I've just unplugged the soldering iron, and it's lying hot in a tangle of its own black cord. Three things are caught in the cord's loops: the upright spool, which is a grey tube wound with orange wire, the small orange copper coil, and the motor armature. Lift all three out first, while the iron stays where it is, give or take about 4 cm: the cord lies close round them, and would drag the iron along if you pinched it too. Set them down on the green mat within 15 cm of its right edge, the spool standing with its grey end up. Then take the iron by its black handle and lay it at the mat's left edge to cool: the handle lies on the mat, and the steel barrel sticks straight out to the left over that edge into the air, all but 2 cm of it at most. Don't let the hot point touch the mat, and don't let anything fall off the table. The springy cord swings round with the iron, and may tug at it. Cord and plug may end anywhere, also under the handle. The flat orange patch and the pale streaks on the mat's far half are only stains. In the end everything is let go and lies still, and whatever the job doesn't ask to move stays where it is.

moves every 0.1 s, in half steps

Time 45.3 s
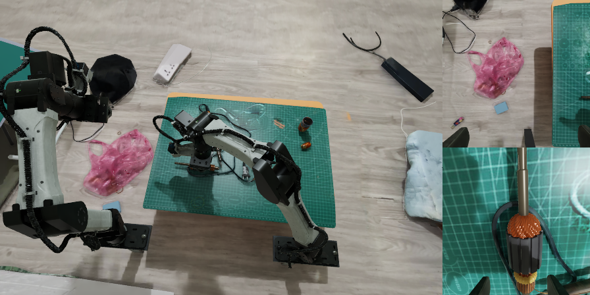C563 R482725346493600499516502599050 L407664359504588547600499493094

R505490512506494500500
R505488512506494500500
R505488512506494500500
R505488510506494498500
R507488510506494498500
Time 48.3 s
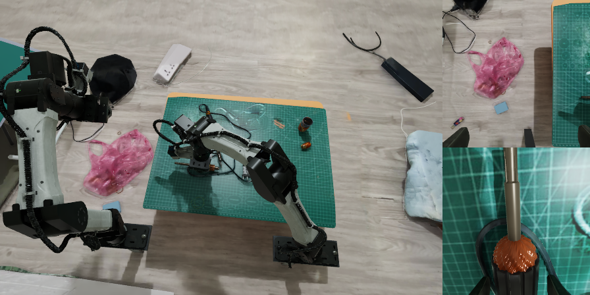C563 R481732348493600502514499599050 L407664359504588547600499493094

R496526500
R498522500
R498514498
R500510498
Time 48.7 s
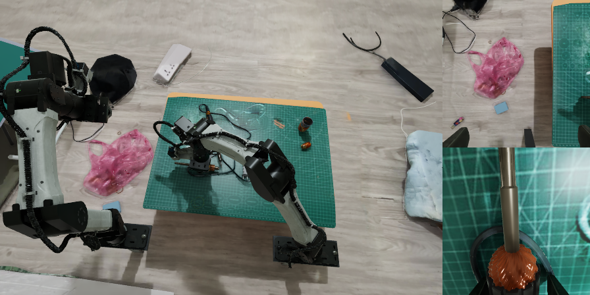C563 R481734349493600502514499599050 L407664359504588547600499493094

R500508498500498498460
R500508498500498498460
R500508500500498498466
R500508498500498498465
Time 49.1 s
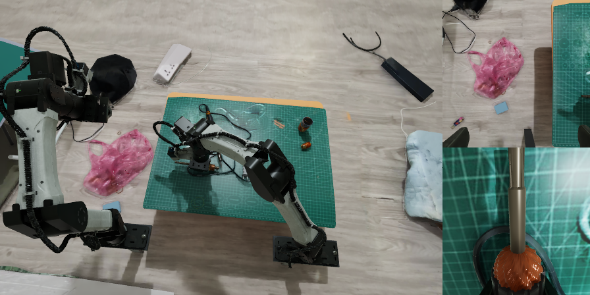C563 R481735349493600502514499599036 L407664359504588547600499493094

R500508498500498498465
R502508498
R500508498
R500508498
R502508498
R500508498
R500508498
R502508498
R502508498
R502508500
R500508498
R500508498
R504482498
R506458496
R506414494
R510372493
R531348490502510502490
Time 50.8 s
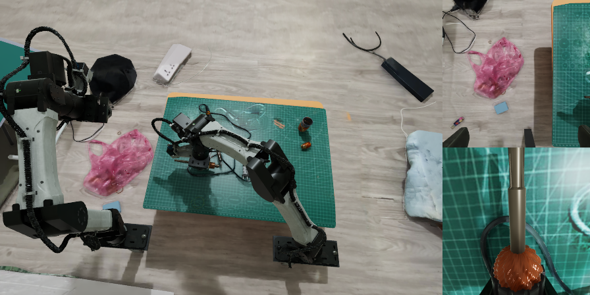C563 R480728349494600501514500599036 L407664359504588547600499493094

R561342483504520502490
R610374470502540500490
R640394469504558502490
R660422474506570502490
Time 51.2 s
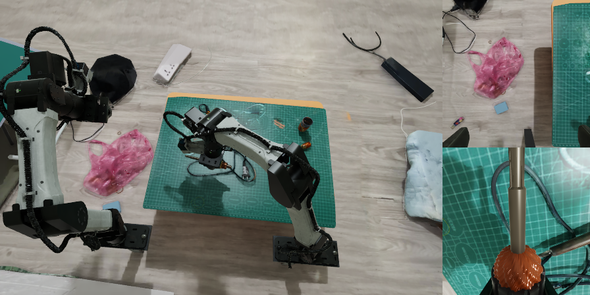C563 R495716343497600500531501595036 L407664359504588547600499493094

R651440487510576505490
R636452494515576509490
R626456497519576511490
R624456501521574510490
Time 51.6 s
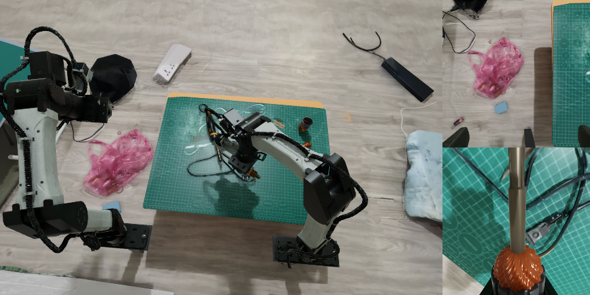C563 R520715338499600500564500577036 L407664359504588547600499493094

R626458501521574508490
R628462498519574507490
R632466496519574507490
R634468492516572505490
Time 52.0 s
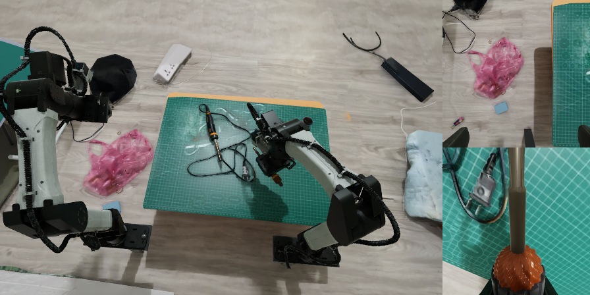C563 R542713336499600503588499547036 L407664359504588547600499493094

R634470492516570503490
R634472490516568501490
R633478486514568501490
R622504489514560499490
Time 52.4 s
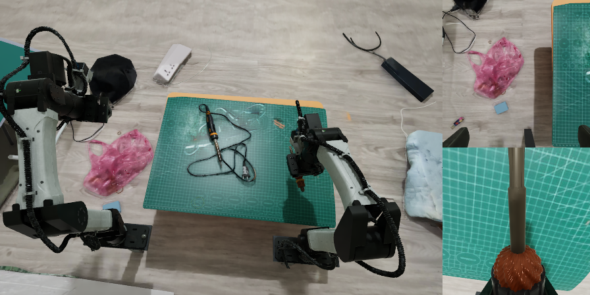C563 R564713333501600506600499509036 L407664359504588547600499493094

R610528496514554499490
R569558509514534497490
R538574525516518497490
R515572537518504497490
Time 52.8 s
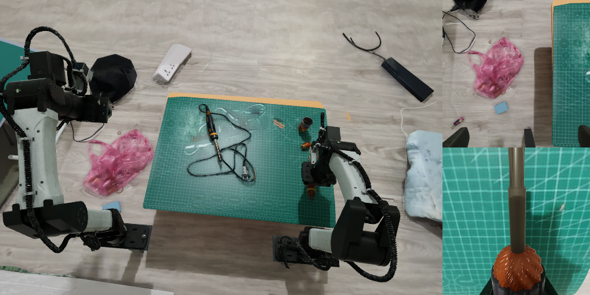C563 R574725329502600504600499490036 L407664359504588547600499493094

R509568543516502497490
R507544542518502497490
R507524540520502497490
R509504533518502497490
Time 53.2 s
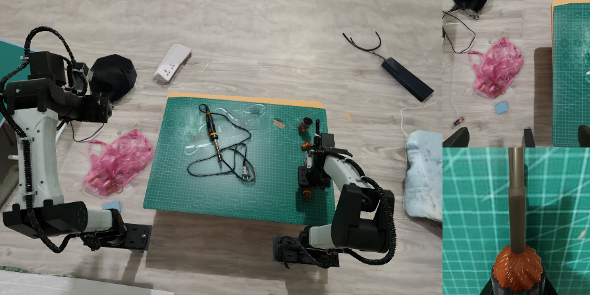C563 R574735331502600505600498490036 L407664359504588547600499493094

R508494527514502497490
R506494528514502497490
R506494528514502497490
R506494528514502497490
R508494527514502497490
R506494528514502497490
R506494528514502497490
R506494528514502497490
R508494527514502497490
R508494525514502497490
R505496518508502499514 L516510505498498500460
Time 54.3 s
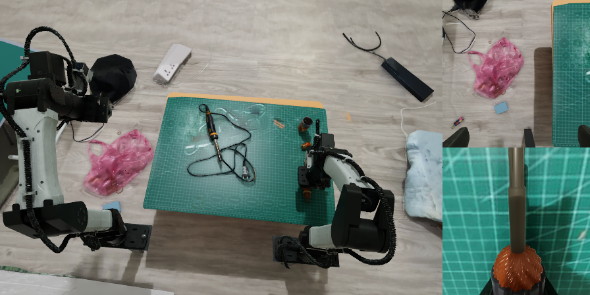C563 R575735331502600505600498490036 L407664359504588547600499494084

R501498508504500500505 L535518509498496500460
R500498504502500500515 L566538519496492500474
R497500490496500500507 L584550528496486500493
R497474486494500500509 L595554537496478500500
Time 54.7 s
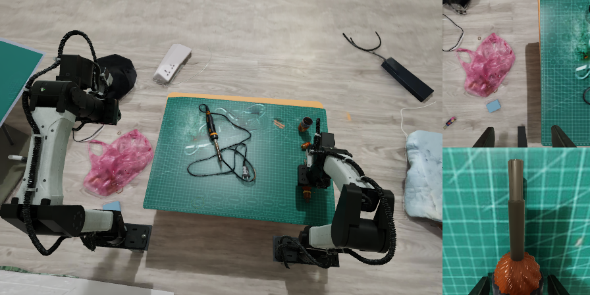C563 R575735333502600508600498490051 L420670360506591542600498490049

R497450482 L596554545498472500500
R499404482 L596562551498468500500
R499362482 L598566551496466502500
R506340498508504499500 L598564551498466502500
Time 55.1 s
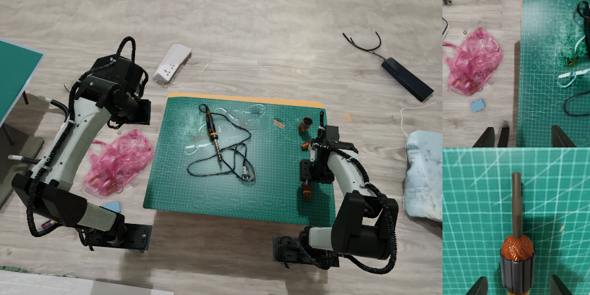C563 R575723335503599511600498490054 L438680365502593537600499497049

R512342503510506499500 L600562551498466500500
R519364519514508497500 L602554551502468500500
R527376538520512497500 L606546552504468500500
R532384554526514496500 L608544552506470500500
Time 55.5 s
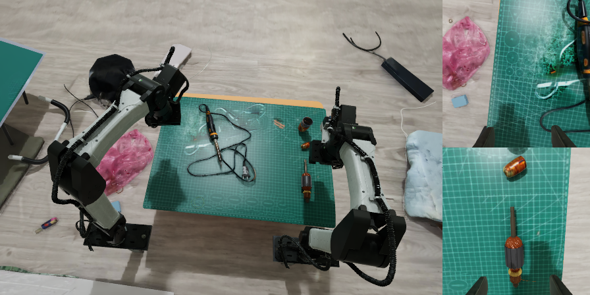C563 R578702344505597525599498487054 L457692371498595532600500507049

R537388565530516496500 L608548550504470500500
R532410558524514496500 L606554548502472500500
R526426546520512499500 L604556544500474500500
R516452523512510499500 L589566541498476502500
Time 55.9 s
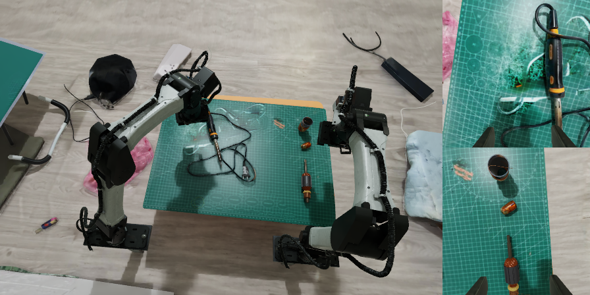C563 R582690354509593537598498482054 L476701379497595531599498516049

R511468507506508500500 L575576536498480504500
R508478499504506500500 L551588534498484506500
R508478497 L537594535500488506500
R506478498 L525586534502492504500
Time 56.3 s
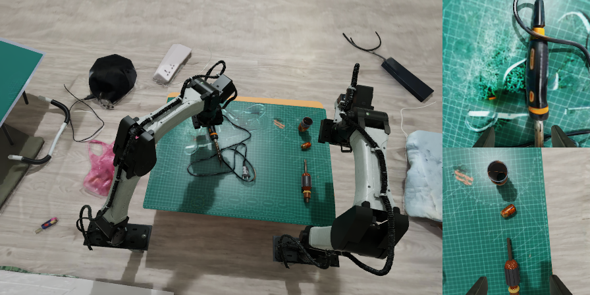C563 R583689355509592537598499480054 L485716383494596527598500522049

R506478498 L523572536506494504500
R506478498 L516544529506496502500
R506478498 L507526519506496504500
R506478498 L503512514506496504500
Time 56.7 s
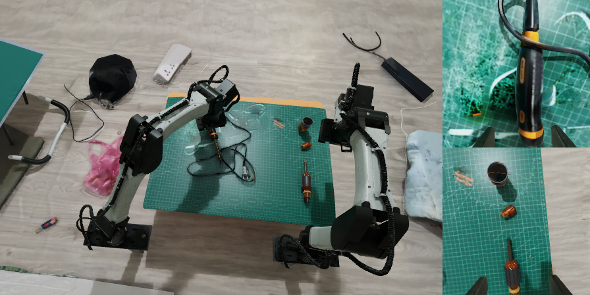C563 R583688355509592538598499480054 L488722386494596527597499523049

R506482498 L501506510504496504500
R504488494 L499508508504496504500
R501494492 L499508508502496506500
R501496492 L498508506502496506500
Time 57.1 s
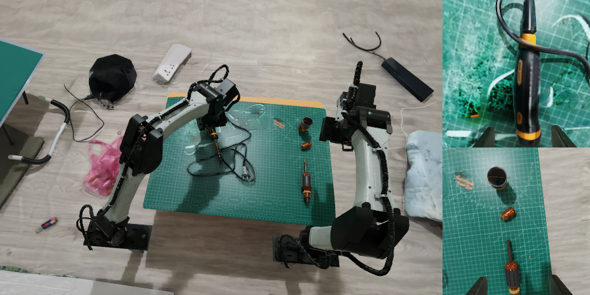C563 R583687356509592539598499479054 L488722387495596528597498523049

R502496494 L496508506502496506500
R502496494 L494510502500496506500
R502496494 L494512502500498506500
R502496494 L494512502501498508500
R502496494 L494512502501498508500
R502496494 L494512502500496506500
R502494494 L494512502500498506500
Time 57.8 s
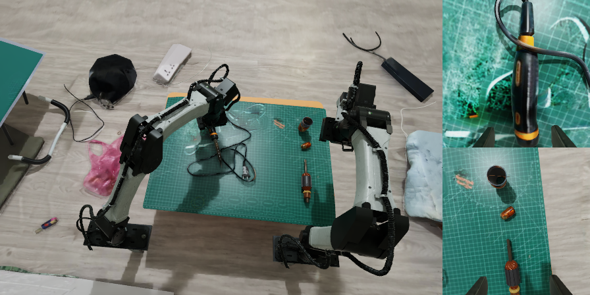C563 R583687355509592539598499479054 L488721387495596529597498523049

R502494496 L494512502500498506500
R502494498 L494512502501498508500
R502496498 L494512502501498508500
R500496498 L494512502500498506500
R500496498 L494512502500498506500
R500496498 L494512502501498508500
R500496498 L494512502500498506500
R500496498 L494512502501498508500
R500496498 L494512502501498508500
R500496500 L494512502500498506500
R500496500 L494512502500498506500
R500496500 L498528504501498508500
L500546506500498506500
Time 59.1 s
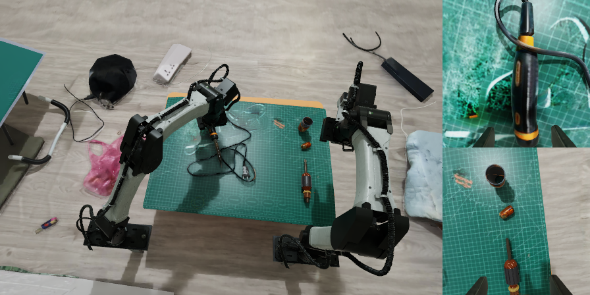C563 R584687355510592538598499478054 L489722387496596529597497523049

L503560508500498506500
L500568506501498508500
L498566504499498508500
L496554502499498508500
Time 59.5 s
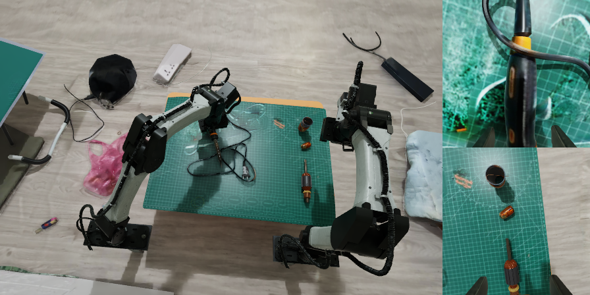C563 R584687355510592538598499478054 L490728388496596529597497523049

L496546502501498508500
L494544500501498508500
L494546498499498508500
L494548498499498510500
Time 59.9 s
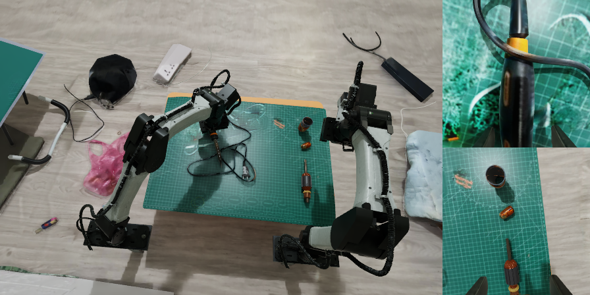C563 R584687355510592538598499478054 L490730389497595530597496523049

L492550499499498510500
L492548497499498510500
L490540497499496510500
L490534497499496510500
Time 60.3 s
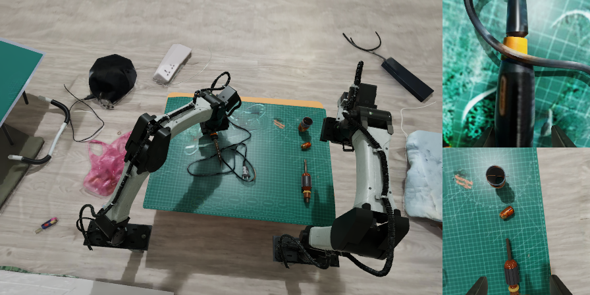C563 R584686355510592539598499478054 L491733389496595530597496523049

L490530497499498508460
L490528497499498508460
L492526497499498508472
L492526495499498508476
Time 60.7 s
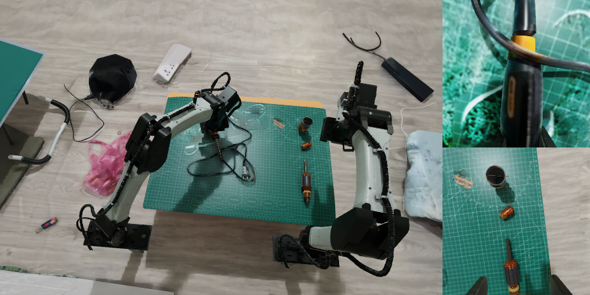C563 R584686355510592539598499478054 L490733389496595530597497523025

L492526495499498508476
L492526495499498508476
L492526495499498508490
L492526495499498508490
L492524495499498508490
L492524497499498508490
L492524495499498508490
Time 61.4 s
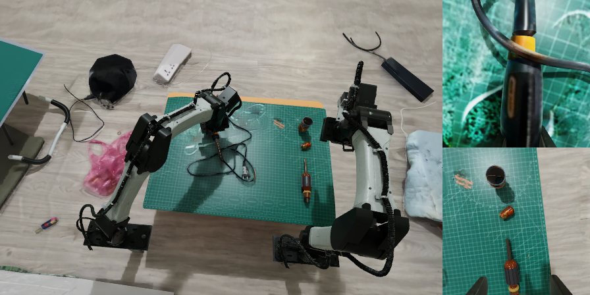C563 R584686355510592539598499478054 L490733389495595530597497523025

L492524495496498506490
L492524495496498506490
L492524497496498506490
L492524497496498506490
L492500497496498506490
L492474497496498506490
L486442495496508506490
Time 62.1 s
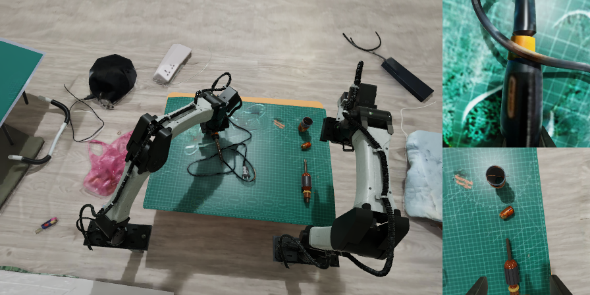C563 R584686355510592539598499478054 L490733389495595530597498524025

L481410493498518504490
L471408490500538504490
L463408491502556500490
L461410487504570496490
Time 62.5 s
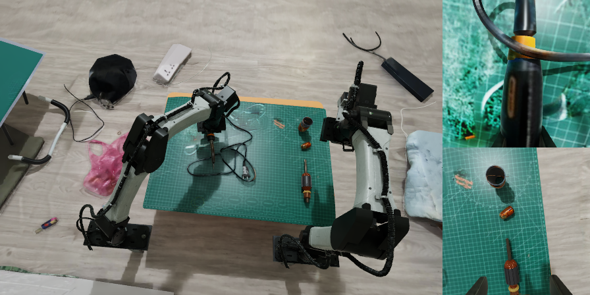C563 R584686355510592539598499478054 L486730386493596526600505507025

L464418497505574492490
L474430506507578487490
L482440505507580485490
L486444503507584485490
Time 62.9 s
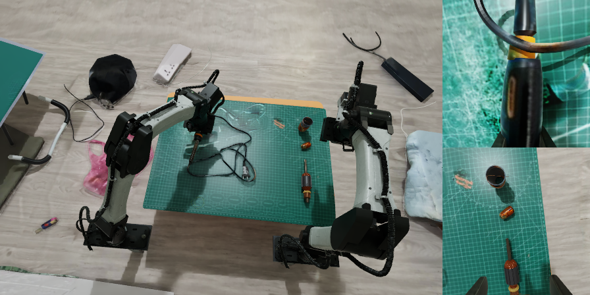C563 R584686355510592539598499478054 L478728384501597523597505474025

L488442501509584483490
L490438501511584483490
L490436501511586481490
L490438499511586481490
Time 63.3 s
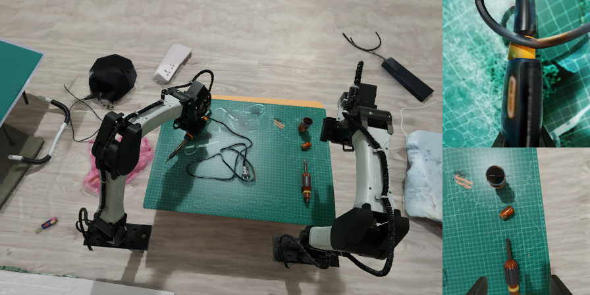C563 R584686355510592539598499478054 L472728383511598518581502442025

L488440497509586481490
L485442493509586483490
L485442491509586483490
L483444483507586483490
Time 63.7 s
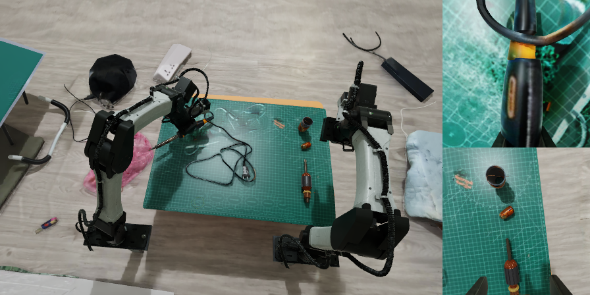C563 R584686355510592539598499478054 L467727384519597513556500417025

L480444477505586484490
L478446470501586486490
L475446466501588486490
L477446466499588486490
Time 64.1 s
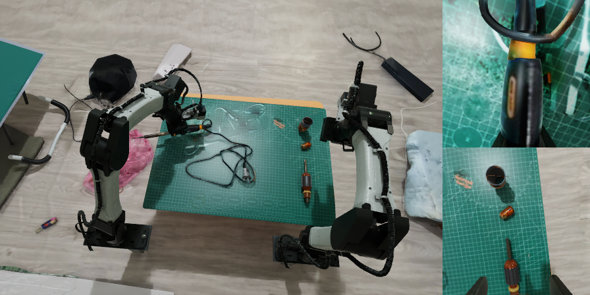C563 R584686355510592539598499478054 L460727383523597504522499403025

L480444471499588484490
L478448476499586484490
L476462474497586486490
L471480484495582488490
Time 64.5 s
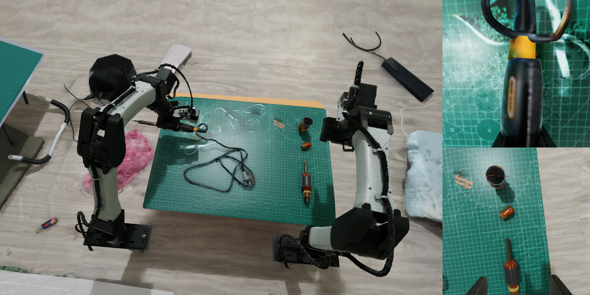C563 R584686355510592539598499478054 L455723384525597499485503401025

L468488498495580488490
L483492541503542486490
L497494572511506483490
L513494595517476481490
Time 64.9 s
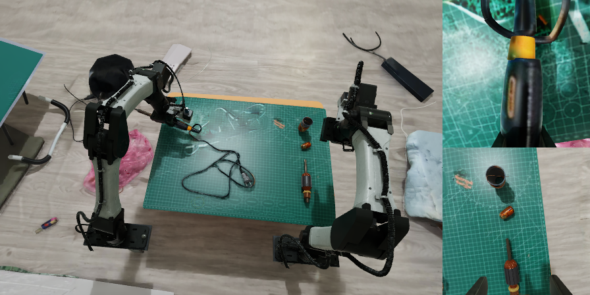C563 R584686355510592539598499478054 L451727393524597498469506405025

L523496619523458480490
L525500620523458480490
L521504617519462481490
L513508593513476485490
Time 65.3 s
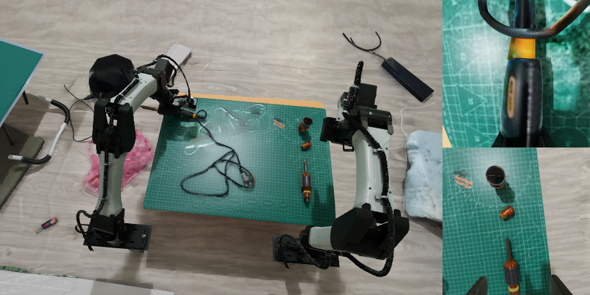C563 R584686355510592539598499478054 L454732408528596510486514402025

L508508576509486487490
L504506558507492489490
L503514544505496492490
L500514532504496494490
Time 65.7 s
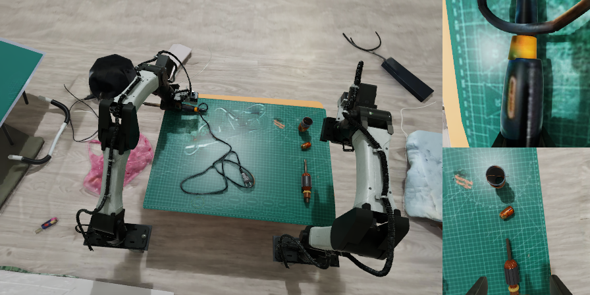C563 R584686355510592539598499478054 L454733414529595513490516402025

L500514526504498494490
L500514524506498494490
L500514524506498494490
L500514524506498494490
L500514524506498494490
L500514524506498494490
L500514524506498494490
L500512520504498494514
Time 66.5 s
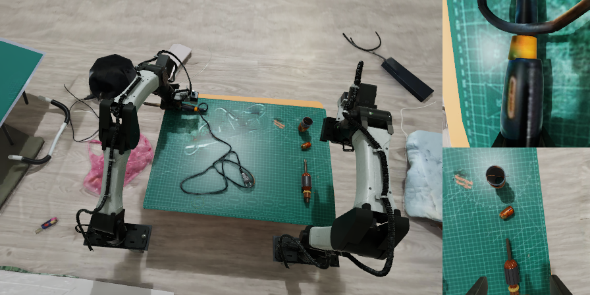C563 R584686355510592539598499478054 L455733414529595512491516402025

L499510516504500496500
L501508514
L498496504500500496490
L498496500500500498493
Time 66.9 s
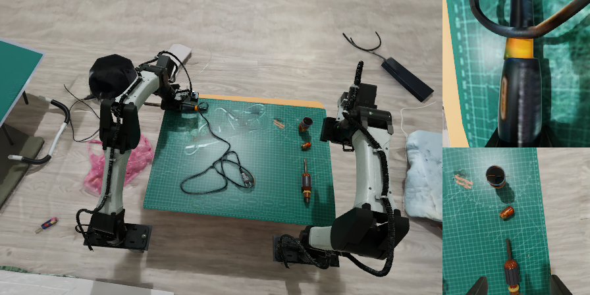C563 R584686355510592539598499478054 L454734415529595514491517402031

L500494498
L500492494498500496506
L499490492496500496505
L497486488496500498512
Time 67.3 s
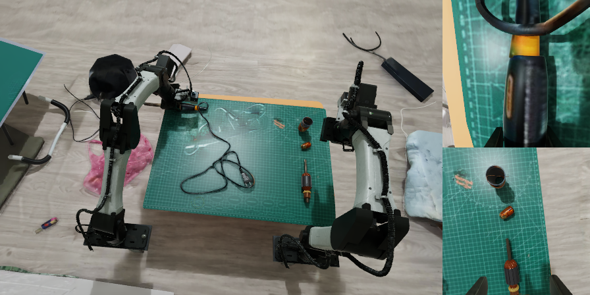C563 R584686355510592539598499478054 L454734416528595515491519402036

L499484488496500498510
L497464484494500498505
L495446480492500499500
L494412478492500499500
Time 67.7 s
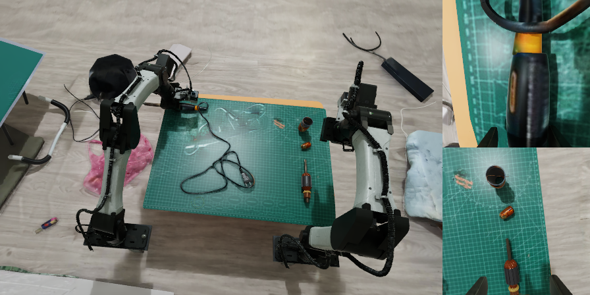C563 R584686355510592539598499478054 L454732417527595516491519402043

L497384480494500496500
L491372461496500494500
L485378435492500495500
L477380411490500495500
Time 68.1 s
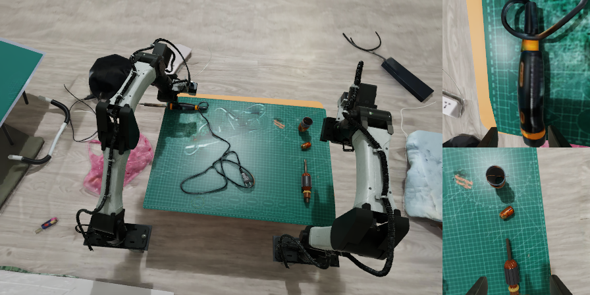C563 R584686355510592539598499478054 L453719415527595515491518402043

L477356407498500494500
L480358419503502492500
L485374431503502492500
L490416449499502492500
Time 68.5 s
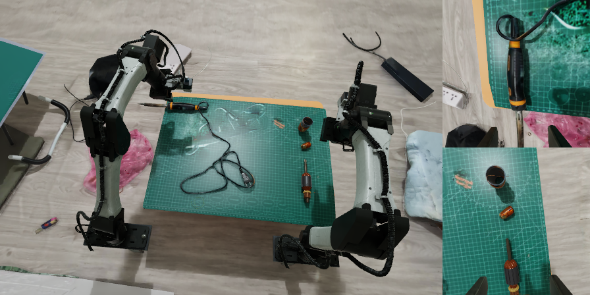C563 R584686355510592539598499478054 L451703407528594518491522403043

L493450458496502494500
L493466466494502494500
L494464470496502494500
L496462472497502492500
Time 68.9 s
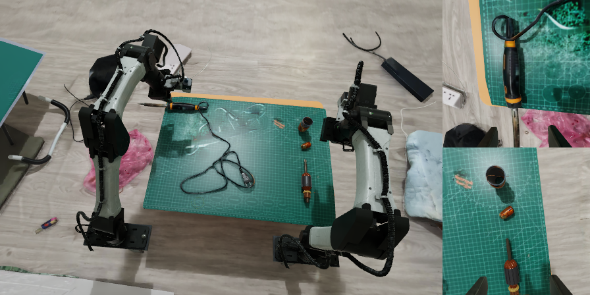C563 R584686355510592539598499478054 L451703405527595517491520402043

L496460474497502492500
L496460476499502492500
L496460476499502492500
L496460476499502492500
L496460476499502492500
L496460476499502492500
L498460478499502492500
L501466484500502494500
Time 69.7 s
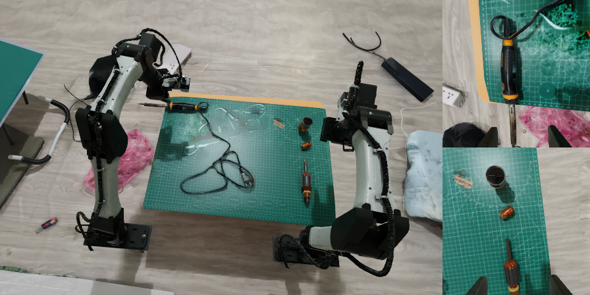C563 R584686355510592539598499478054 L450700403528595516492519402043

L505482490
L506492496
L506490500
L506490500
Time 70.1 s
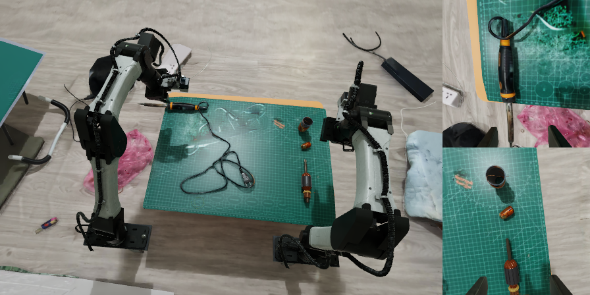C563 R584686355510592539598499478054 L449699402528595515492518402043

L508490501
L508490501
L508490501
L508490501
L508490501
L508490501
L506490502
L504492504
